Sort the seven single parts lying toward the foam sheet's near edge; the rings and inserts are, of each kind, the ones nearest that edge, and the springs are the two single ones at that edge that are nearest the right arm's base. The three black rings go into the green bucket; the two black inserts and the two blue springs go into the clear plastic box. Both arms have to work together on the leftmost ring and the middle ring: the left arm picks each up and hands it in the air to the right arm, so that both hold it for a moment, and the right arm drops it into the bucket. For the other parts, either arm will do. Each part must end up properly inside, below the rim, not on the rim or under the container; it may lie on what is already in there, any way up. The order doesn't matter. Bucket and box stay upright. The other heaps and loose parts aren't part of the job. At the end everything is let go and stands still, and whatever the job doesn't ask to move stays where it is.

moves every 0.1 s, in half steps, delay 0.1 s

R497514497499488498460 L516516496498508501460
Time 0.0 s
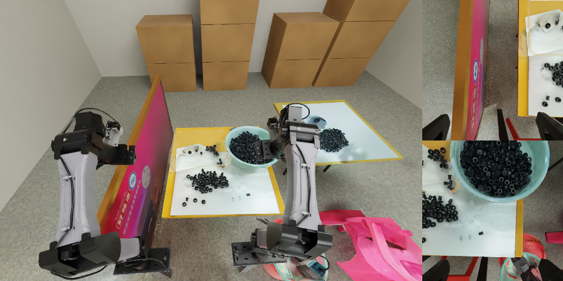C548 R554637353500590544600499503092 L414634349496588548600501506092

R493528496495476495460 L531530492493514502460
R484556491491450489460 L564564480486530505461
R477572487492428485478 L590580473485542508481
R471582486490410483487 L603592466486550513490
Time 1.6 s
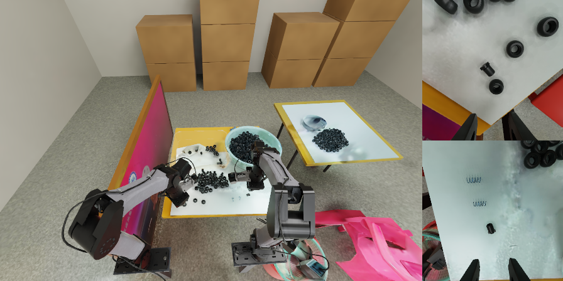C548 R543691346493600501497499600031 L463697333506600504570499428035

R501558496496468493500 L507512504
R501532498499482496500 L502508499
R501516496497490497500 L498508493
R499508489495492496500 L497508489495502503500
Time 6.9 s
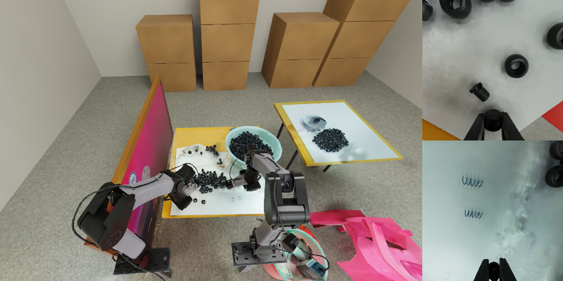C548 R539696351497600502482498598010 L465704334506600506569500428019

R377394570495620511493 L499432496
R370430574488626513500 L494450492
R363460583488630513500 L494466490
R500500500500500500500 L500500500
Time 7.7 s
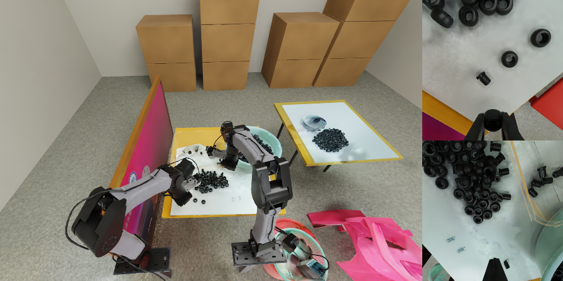C548 R519681366497600503538498593000 L465697334506600505569500428019

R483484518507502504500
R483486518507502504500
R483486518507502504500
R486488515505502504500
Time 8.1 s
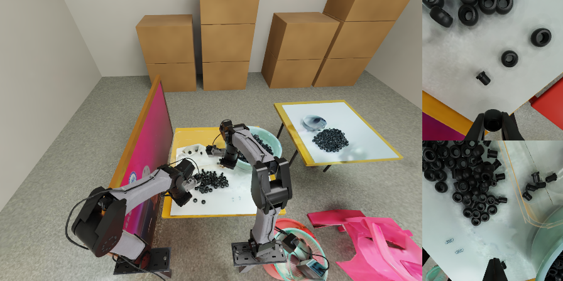C548 R518679368496600506538496593000 L465697334506600505569500428019

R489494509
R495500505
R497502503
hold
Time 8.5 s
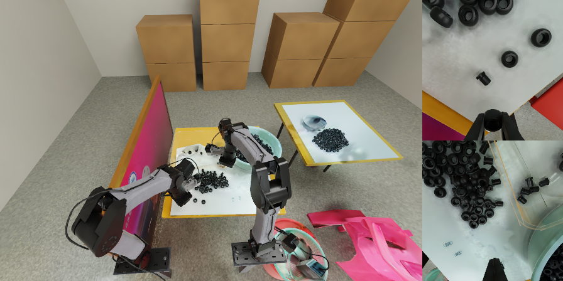C548 R517678369495600507539495592000 L465697334506600505569500428019

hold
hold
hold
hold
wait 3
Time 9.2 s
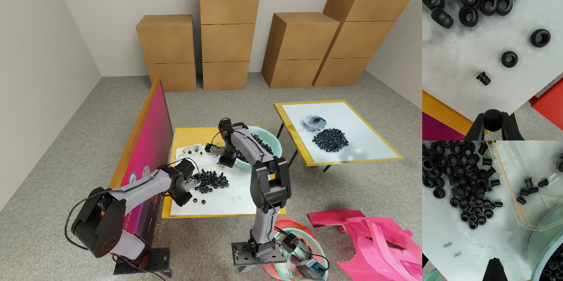C548 R517678369495600508539495592000 L465697334507600506569500427019

hold
R514504494503510505531
R532508490508522508531
R568522477514548518521
R604522470524570525500
R619518473535586532500
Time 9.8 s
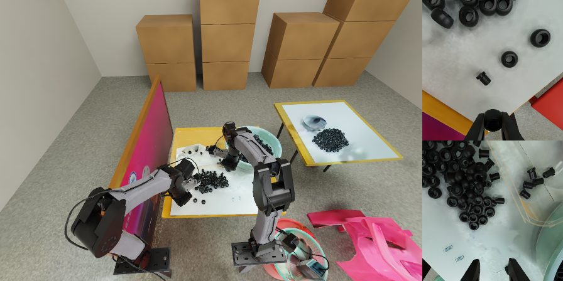C548 R523683366492599508550496587031 L465697334507600506569500427019

R616520484540590534500
R605534494542590534500
R600548498542590534500
R579556505540578529500
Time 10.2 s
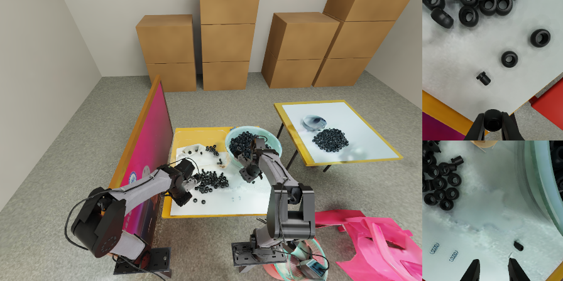C548 R543691359487596526585497553031 L465697334507600506569500427019

R563554511537566525500
R537534525533540515500
R524518527527522507500
R513500528522510502500
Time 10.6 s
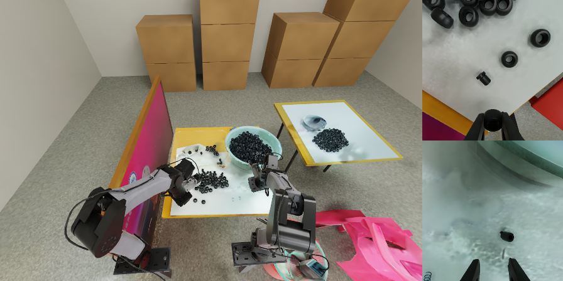C548 R551702356488591539597503524031 L465697334507600506569500427019

R508498517516506502500
R507502504510506503500
R505506497506504502500
R505506495
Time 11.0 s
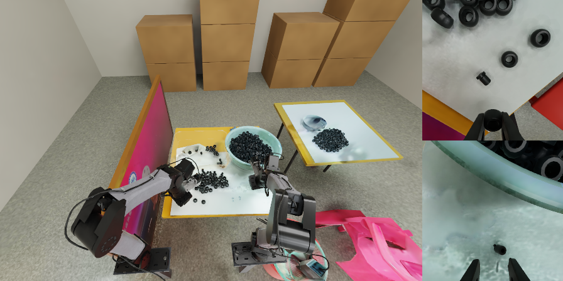C548 R552701360488588546597502522031 L465697334507600506569500427019

R506506493
R504504493
hold
R501492502
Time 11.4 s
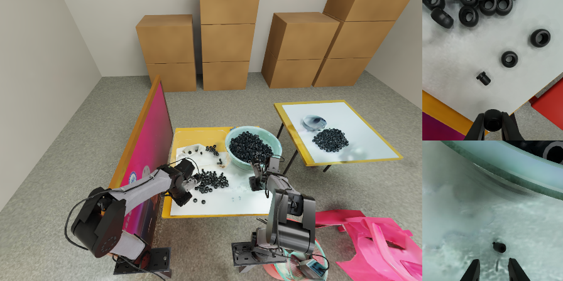C548 R552703359488588546598502521031 L465697334507600506569500427019

R501490504
R501492502
R500496500
hold
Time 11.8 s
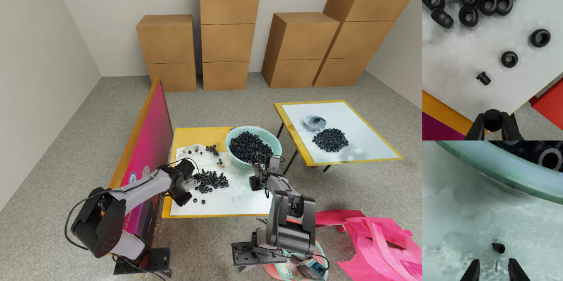C548 R553702359488587547598502521031 L465697334507600506569500427019

hold
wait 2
R501502502500522500500
R503502505501542502500
R508502508502574501500
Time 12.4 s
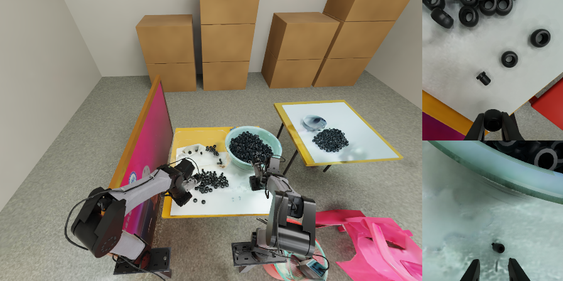C548 R552702359489587548599503517031 L465697334507600506569500427019

R513500514504598499500
R520502518506616500500
R531502517507630498500
R538510512507626496500
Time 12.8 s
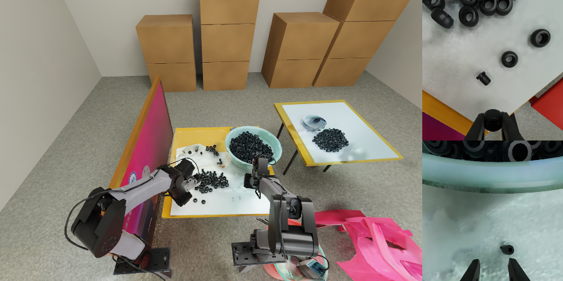C548 R549702360505587549597507478031 L465697334507600506569500427019

R539512515506618493500
R540508513506594491500
R535510508505570489500
R530514498501546488500
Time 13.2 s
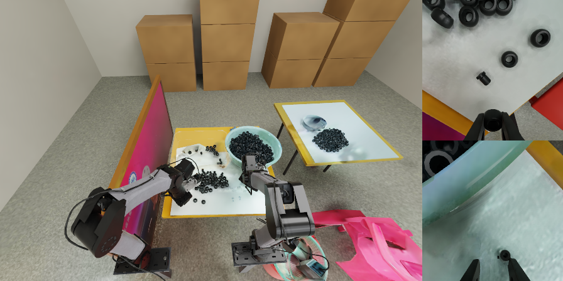C548 R551705363526587542575510435031 L465697334507600506569500427019

R524516496497528487500
R519510499497516487500
R516506502497508487500
R514502504497506487500
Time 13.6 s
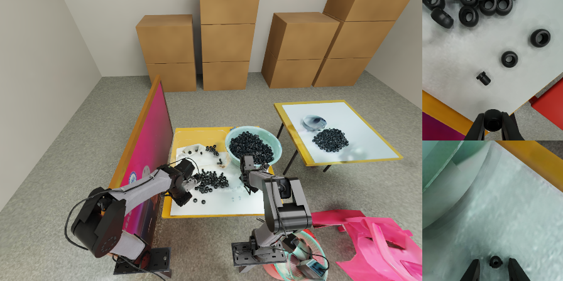C548 R553707362531587539565511425031 L465697334507600506569500427019

R514502504498504485500
R514502502498504485500
R514504502496502484500
R512502501497502487500
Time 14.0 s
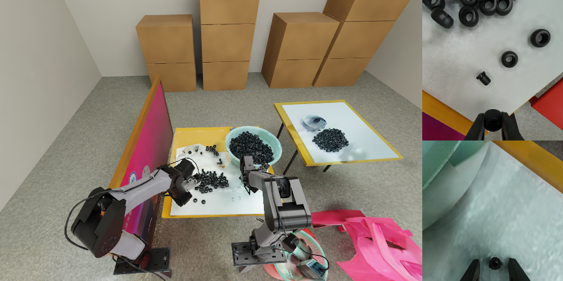C548 R553708362532586539565510424031 L465697334507600506569500427019

R510500503498502491500
R508498500497502495500
R504498499
hold
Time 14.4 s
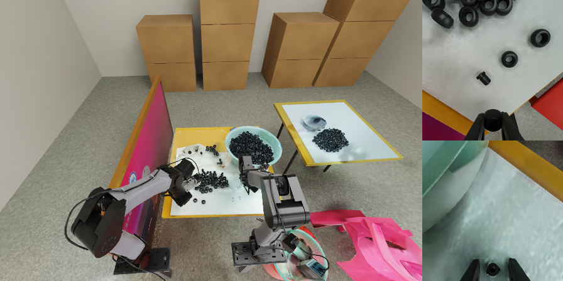C548 R554708363536585538564506424031 L465697334507600506569500427019

hold
hold
hold
hold
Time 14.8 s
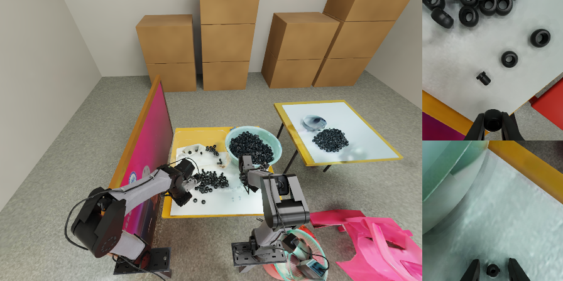C548 R555708363537585537564506424031 L465697334507600506569500427019

hold
hold
hold
hold
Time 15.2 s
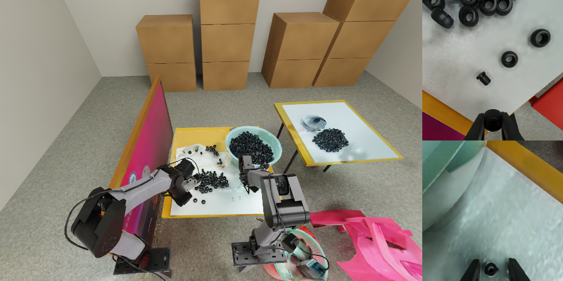C548 R555708362537585537564505424031 L465697334507600506569500427019

hold
R499500502502500501469
R499500502502500501469
R499500502502500501488
R499500502502500501488
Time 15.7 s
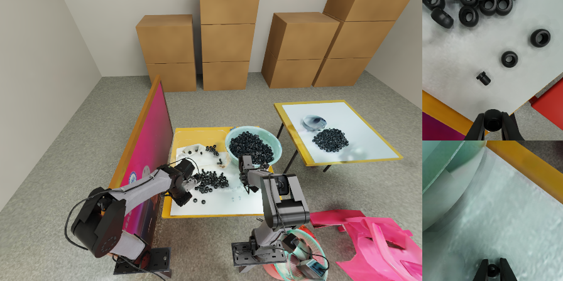C548 R555708362537585537564505424013 L465697334507600506569500427019

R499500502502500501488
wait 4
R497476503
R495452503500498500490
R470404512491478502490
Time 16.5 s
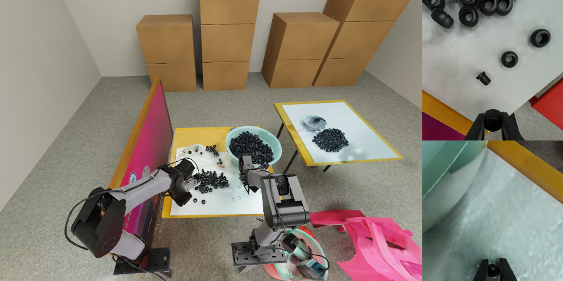C548 R555707362537585537564505424013 L465697334507600506569500427019

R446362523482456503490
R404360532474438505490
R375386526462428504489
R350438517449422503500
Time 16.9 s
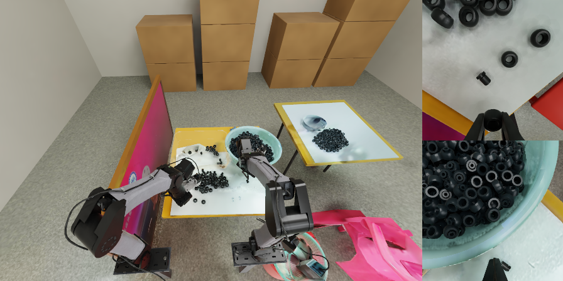C548 R546684373529584545576508435000 L465697334507600506569500427019

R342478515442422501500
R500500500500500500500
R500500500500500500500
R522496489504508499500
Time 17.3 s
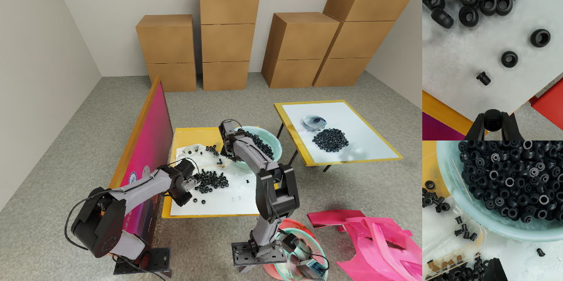C548 R529677380517589541590503456000 L465697334507600506569500427019

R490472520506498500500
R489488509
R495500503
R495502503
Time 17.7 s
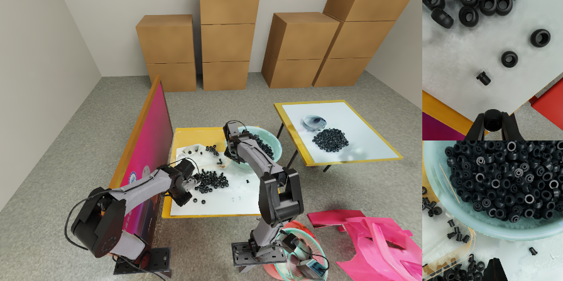C548 R531675380518588543589505454000 L465697334507600506569500427019

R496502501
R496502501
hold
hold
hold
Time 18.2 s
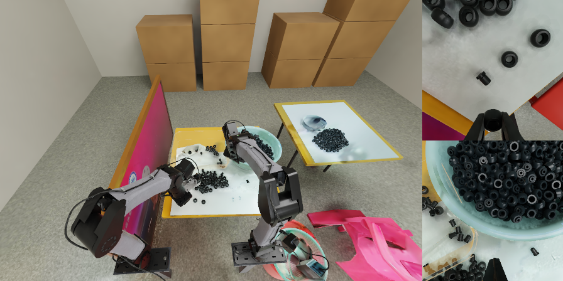C548 R530675381518588543589504455000 L465697334507600506569500427019

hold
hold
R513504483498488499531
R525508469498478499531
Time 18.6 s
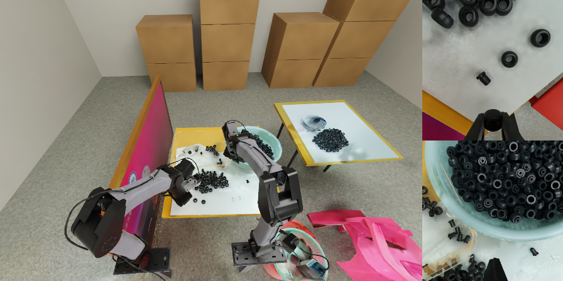C548 R531675381518588543589504455005 L465697334507600506569500427019

R553528436497454497521
R571540414498434501500
R568560417503416505500
R547576436507402506500
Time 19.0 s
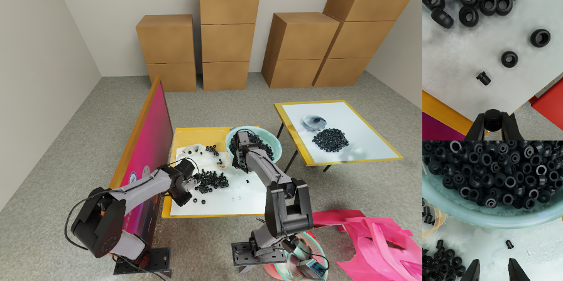C548 R542682368515591539595497470031 L465697334507600506569500427019

R516594465509402506500
R493596488511406507500
R478566511516430509500
R478546521518454509500
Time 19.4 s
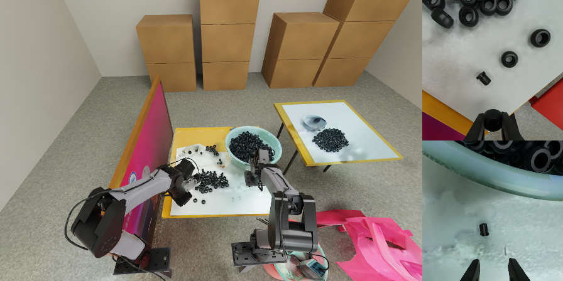C548 R549698358499593536600498507031 L465697334507600506569500427019

R478520519518472509500
R483506516516484509500
R487502511512490509500
R486504505509492511500
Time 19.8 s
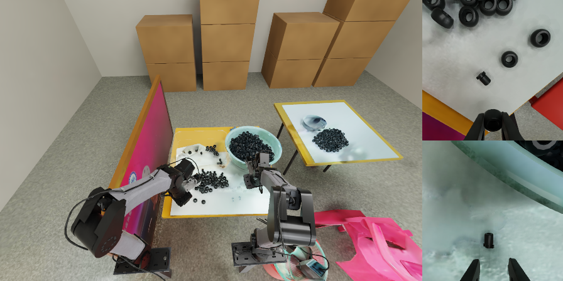C548 R548702360495592539598497520031 L465697334507600506569500427019

R487506501507494512500
R486508498505494512500
R488504497504496509500
R489500501504496507500
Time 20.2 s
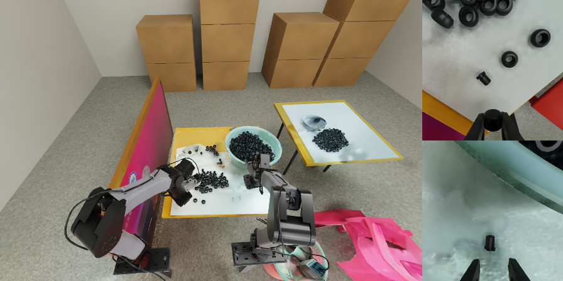C548 R548703360492591541598499522031 L465697334507600506569500427019

R493498502503498505500
R498496501
hold
hold
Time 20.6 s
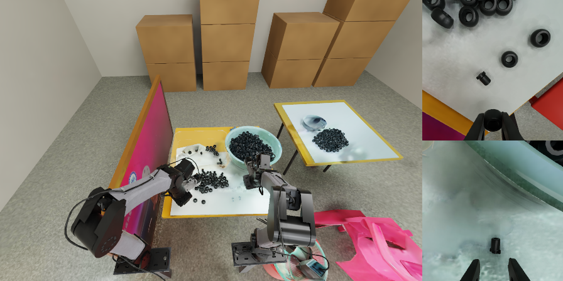C548 R546703361489590542597501524031 L465697334507600506569500427019

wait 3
R501500504501502498495
R501502511501504498495
R500504516
R499506520501506498500
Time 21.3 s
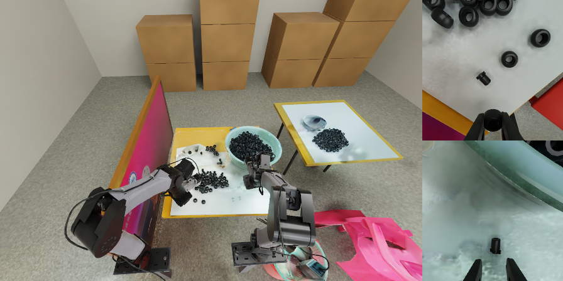C548 R546703361489590542597501524026 L465697334507600506569500427019

R501508525501508498500
R501506527501508498500
R500504529502508499500
R499502533503506497500
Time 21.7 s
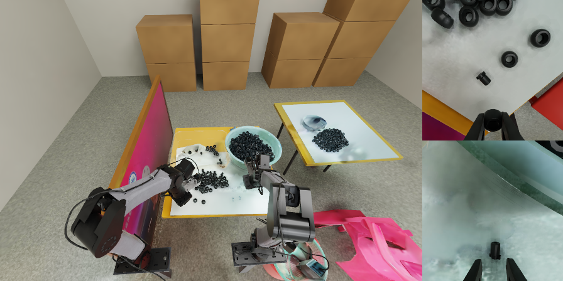C548 R546705361488590541598502522026 L465697334507600506569500427019

R499502535503506497500
R499500533504504495500
R503502528504504495500
R504504524504506495500
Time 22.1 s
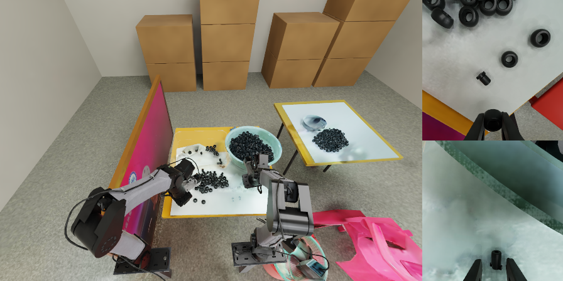C548 R546706363488590541598503522026 L465697334507600506569500427019

R504506522504506495500
R503508518504504495500
R502510515501504496500
R501512511499504496500
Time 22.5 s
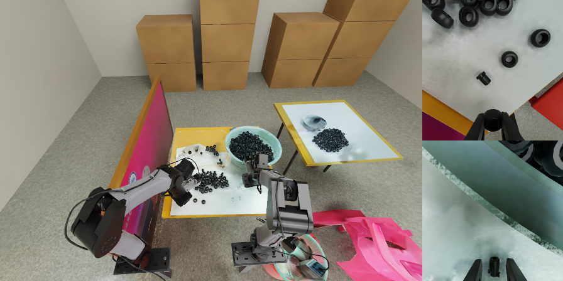C548 R546706365488589543598502521026 L465697334507600506569500427019

R502514507497504495500
R502514507499504496500
R502512507499504496500
R503512505497504495500
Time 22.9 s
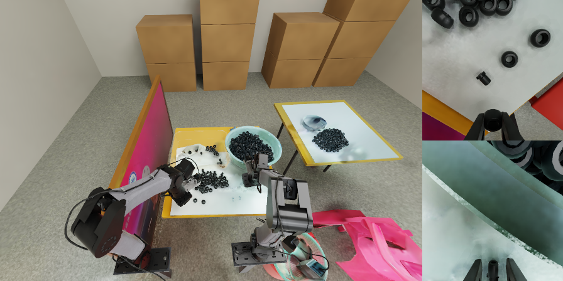C548 R546707366488589544598502521026 L465697334507600506569500427019

R502512501497504495500
R502512501497504495500
R502512501497504495500
R502512501497504497500
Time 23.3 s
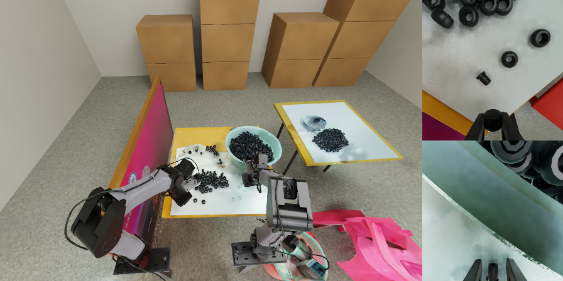C548 R546707366489589544598502521026 L465697334507600506569500427019

R502508499
hold
hold
hold
